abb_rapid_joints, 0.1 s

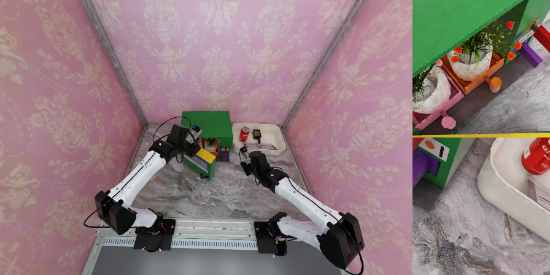R joints 30 64 44 -22 16 -11, 312 -179 175, 75 12 -65, 42 -85 33, 49. L joints -28 80 80 -44 6 6, 340 108 270, 57 -43 -70, -59 -80 1, 50. Camera -100 40 889, 63 2 -78, 2 -100 0
T_ROB_R: MoveAbsJ [30.2,64.0,44.1,-21.6,15.9,-11.3], vmax, fine, tool0;
T_ROB_R: g_MoveTo 49.4;
T_ROB_L: MoveAbsJ [-28.0,80.1,79.7,-44.1,5.8,5.9], vmax, fine, tool0;
T_ROB_L: g_MoveTo 49.6;

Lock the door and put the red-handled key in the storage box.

T_ROB_R: g_MoveTo 49.9;
T_ROB_L: MoveAbsJ [-28.1,79.4,77.1,-41.7,5.2,5.6], vmax, fine, tool0;
T_ROB_L: g_MoveTo 37.8;
